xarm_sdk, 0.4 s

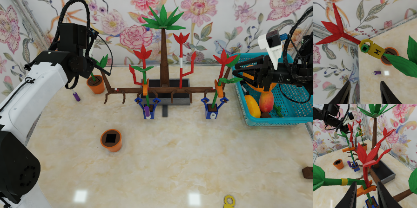R 439 -207 281, 35 92 -20, 91 -39 -17, 27. L 520 320 251, 71 39 -59, -9 -78 -62, 47. Camera -2 -1 710, 59 7 -80, 4 -100 -5
right.set_servo_cartesian([439.3, -206.9, 281.1, -139.7, -75.1, 27.7])
right.set_gripper_position(249)
left.set_servo_cartesian([519.6, 320.1, 250.6, -133.7, -31.4, -34.8])
left.set_gripper_position(428)

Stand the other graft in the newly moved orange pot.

right.set_servo_cartesian([453.3, -170.3, 268.3, -139.4, -74.5, 27.2])
right.set_gripper_position(241)
left.set_servo_cartesian([519.7, 320.1, 250.6, -133.7, -31.3, -34.8])
left.set_gripper_position(437)
